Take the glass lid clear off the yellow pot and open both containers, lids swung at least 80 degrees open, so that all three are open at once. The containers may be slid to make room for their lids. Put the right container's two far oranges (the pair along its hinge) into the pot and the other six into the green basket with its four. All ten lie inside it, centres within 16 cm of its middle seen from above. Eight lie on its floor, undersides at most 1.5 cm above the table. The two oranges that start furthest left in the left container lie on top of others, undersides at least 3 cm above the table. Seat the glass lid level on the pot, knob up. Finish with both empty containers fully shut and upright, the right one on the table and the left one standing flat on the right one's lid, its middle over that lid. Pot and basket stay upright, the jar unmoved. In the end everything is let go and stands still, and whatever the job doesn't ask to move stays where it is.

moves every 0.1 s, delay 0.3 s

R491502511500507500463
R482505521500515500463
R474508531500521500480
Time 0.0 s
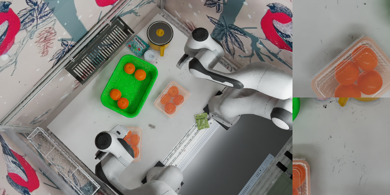C579 R559805365501600501564498577079e644720288 L460808249502600495567502574079e544720174

R467512537498524499500
R463515539497525499508
R461516540497525499500
R461516539497525499500
R461515539497525499500
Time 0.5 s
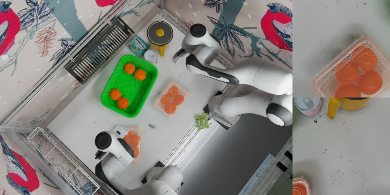C579 R554805372499600503578498563042e638717292 L460808249502600495567502574078e544720174

R461514538497525499500
R461513538497526500500
R462514538498526500500
R462514538498526500500
R462514538498525500500
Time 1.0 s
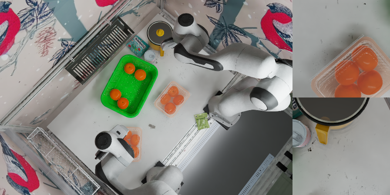C579 R542808386501600502593499536042e622714306 L460808249502600495567502574078e544720174

R463514539498525500500
R463514539499525500500
R463514540499525500500
R463514540499525500500
R464514540499525499500
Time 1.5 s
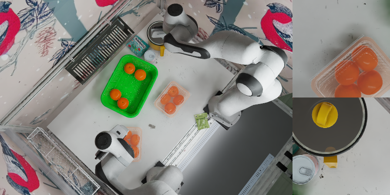C579 R531811399500600501600500504042e610715319 L460808249502600495567502574078e544720174

R473512530499517499500
R483510520499510498500
R493507511499504497500
R498504505499502497500
R500502502500502497500
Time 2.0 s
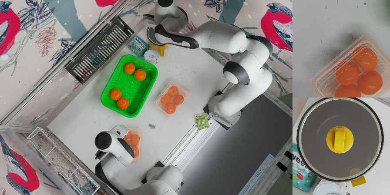C579 R519815411498600501597502475042e600719331 L460808249502600495567502574078e544720174

R501502501500501497500
R500502501
R499503501
R498503501
R498502500
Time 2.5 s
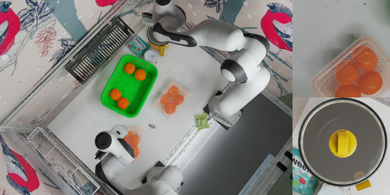C579 R519815412500600500596501473042e599720333 L460808249502600495567502574078e544720174

hold
hold
hold
hold
hold
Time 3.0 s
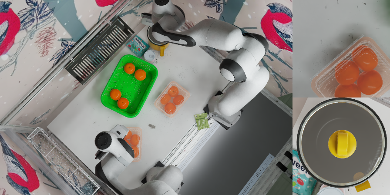C579 R518816412501600500596500473042e598721334 L460808249502600495567502574078e544720174

R504511509500501500500
R507523518
R508527521
R508535528500502501500
R507538531
R505533529
R504531525
R503529521502498502500
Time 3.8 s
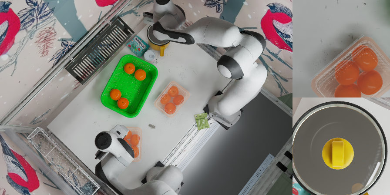C579 R521823417502600499595498470042e596723338 L460808249502600495567502574078e544720174

R501526515502498502500
R500524510502498502500
R500523507502497502500
R500522506502497502500
R501521505502497501500
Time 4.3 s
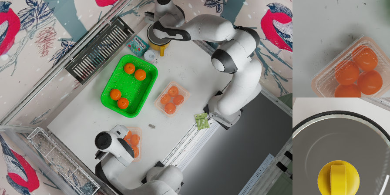C579 R523834423501600499595498468042e592727345 L460808249502600495567502574078e544720174

R502519505502497501500
R502516504502498501500
R502511504502498501500
R502509504502498501500
R502509504502498502500
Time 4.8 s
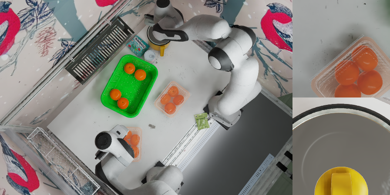C579 R522842424501600498595498468042e590730348 L460808249502600495567502574078e544720174

R501510504502498502500
R502512504502498502500
R502511504502498501500
R502508503502498501500
R502505503502498501500
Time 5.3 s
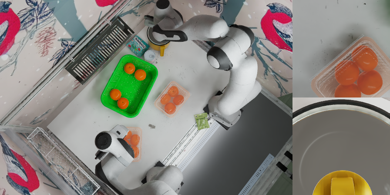C579 R522845424501600498595498468042e589731349 L460808249502600495567502574078e544720174

R502502504502498501500
R502501504502498502500
R502501504503498502500
R502501503502498501500
R502502500
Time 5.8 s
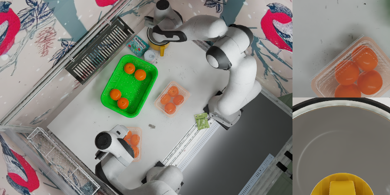C579 R522847424501600498595498468042e589732350 L460808249502600495567502574078e544720174

R501502497
R500501497
R500500498
hold
hold
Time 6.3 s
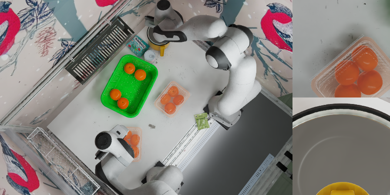C579 R522847425501600500595500470042e588732350 L460808249502600495567502574078e544720174

hold
hold
hold
hold
hold
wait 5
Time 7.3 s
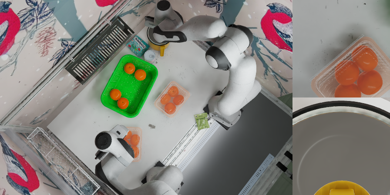C579 R523848425500600500595500470042e588732350 L460808249502600495567502574078e544720174

R500499499500500500494
R500499499500500500494
R500500499500500500487
R500500499500500500487
R500500499500500500487
R500501499500500500490
R500501499500500500494
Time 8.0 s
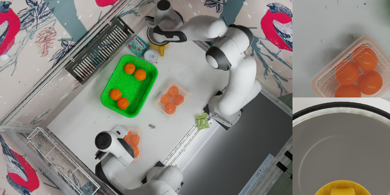C579 R522847425500600500595500470017e588732350 L460808249502600495567502574078e544720174

R500501499500500500494
R500501499500500500494
R500501499500500500504
hold
hold
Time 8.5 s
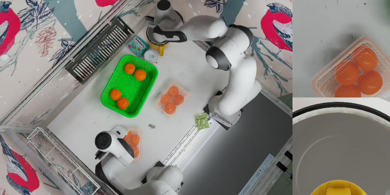C579 R522847425500600500595500470017e589731349 L460808249502600495567502574078e544720174

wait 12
R500488499
R500475499
R511469494
R523464489
R543469480
R560476472
R572482468
R577485466
R576486466
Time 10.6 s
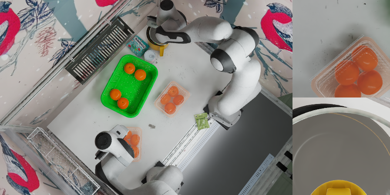C579 R530840420501600500596499470017e595726343 L460808249502600495567502574078e544720174

R574486465
R568489468
R562492471
R541507482
R523522492
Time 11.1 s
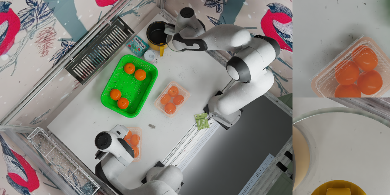C579 R558840407502600499595498470017e607717330 L460808249502600495567502574078e544720174

R506536502
R497546509
R493553514
R491558516
R490556517
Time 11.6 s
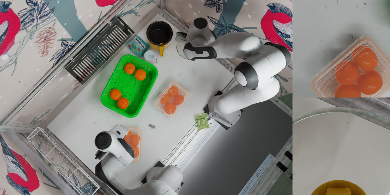C579 R569847399500600501595500470017e611716327 L460808249502600495567502574078e544720174

R489552518
R488541519
R488531519
R488525518
R489521517
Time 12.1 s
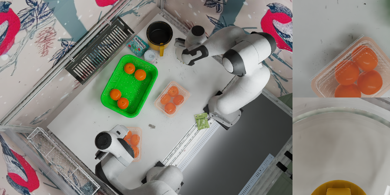C579 R570866398500600500595500470017e602722341 L460808249502600495567502574078e544720174

R489520516
R490521516
R490517516
R491512516
R491508516
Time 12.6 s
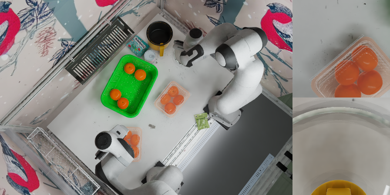C579 R569874399500600500595499470017e598727348 L460808249502600495567502574078e544720174

R491504516
R491503516
R491503516
R492503513
R495504509
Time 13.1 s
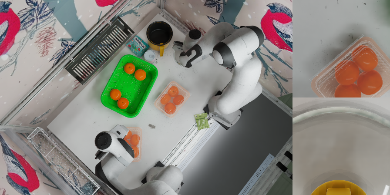C579 R569876399501600500595499470017e596729350 L460808249502600495567502574078e544720174

R497503504
hold
hold
R501498498
R501498498
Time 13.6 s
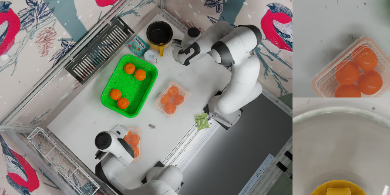C579 R567878404500600501595501470017e595730352 L460808249502600495567502574078e544720174

R501498498
R501498498
R501498498
R501498498
R501498498
R501498498
R501498499
R501498499
R501498499
R501498499
R501498500
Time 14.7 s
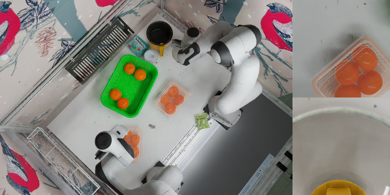C579 R566878403500600500595500470017e595731352 L460808249502600495567502574078e544720174

R501498500
R501498500500500500514
R501498500500500500512
R501499500500500500509
hold
R502501499
R502501499
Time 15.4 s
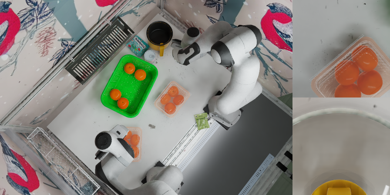C579 R566877403500600500595500470029e595730352 L460808249502600495567502574078e544720174

hold
hold
R500486501
R500471501
R498460492500496500500
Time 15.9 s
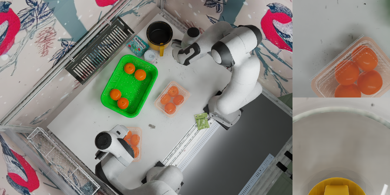C579 R567877403500600500595500470026e596729351 L460808249502600495567502574078e544720174

R495455483499492500500
R493459469498486500500
R490467458498482499500
R490476458498483499500
R490481457498482499500
R490482457498480499500
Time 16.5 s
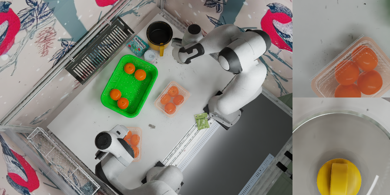C579 R565864398500600497598499480026e601722340 L460808249502600495567502574078e544720174

R491483462498481499500
R490481461498481499500
R489479460498481499500
R489481463498482499500
R488482460498482500500
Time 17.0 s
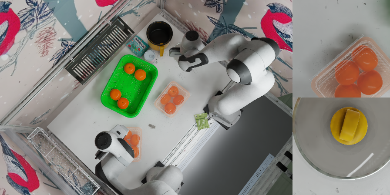C579 R561857382503600494600498502026e606717328 L460808249502600495567502574078e544720174

R488483458498481500500
R490486461498483500500
R489490459498482500500
R488493457498481499500
R489496461498483499500
